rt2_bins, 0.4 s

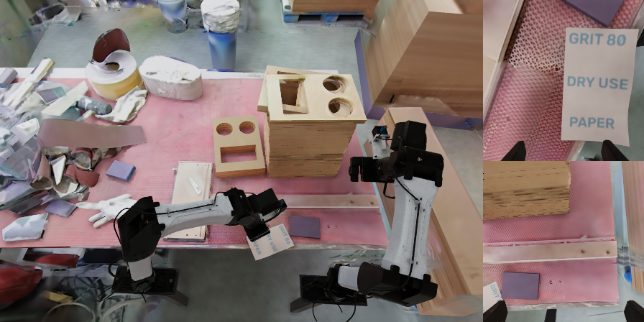R 276 -360 285, 46 -2 -89, 0 -100 2, 95. L 172 -54 77, 14 -25 -96, -90 -44 -2, 61. Camera -137 -6 954, 54 2 -84, 5 -100 1

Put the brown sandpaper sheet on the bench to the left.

0 128 128 128 128 128 128 0 129 125 118 127 129 127 92
